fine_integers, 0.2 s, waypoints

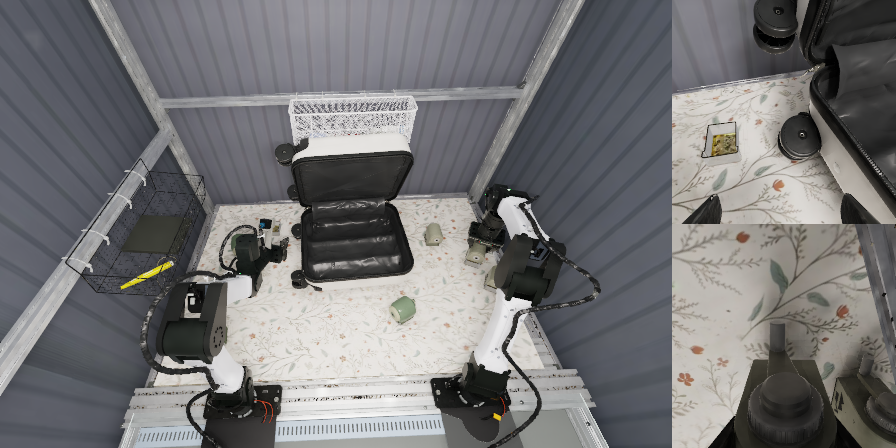R 408 -446 92, 3 -6 -100, -46 -89 4, 48. L 455 241 125, 89 -28 -36, -29 -96 3, 71. Camera -124 49 873, 65 -1 -76, -4 -100 -2
40777,-44622,9195,30010,-7247,754,4845,45513,24052,12472,24191,-3418,16559,7056

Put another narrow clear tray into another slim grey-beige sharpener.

43344,-46166,8432,30503,-6172,1352,3748,48513,26148,10263,24633,-2390,17006,7132
